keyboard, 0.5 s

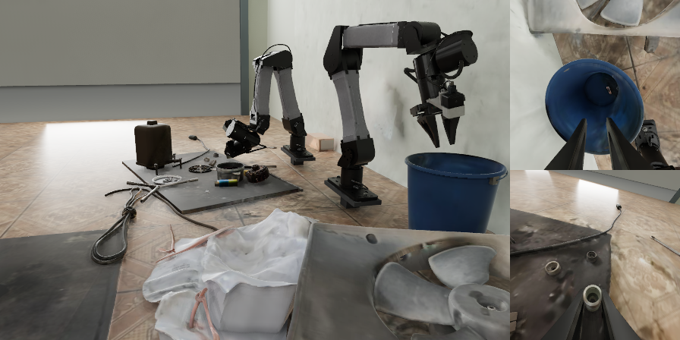R -111 369 1610, -56 41 72, 74 -13 66, 23. L 425 175 866, 20 94 -29, -97 22 6, 29. Camera 410, 0 27 96, 100 0 0

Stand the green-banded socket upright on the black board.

R> f21 x23
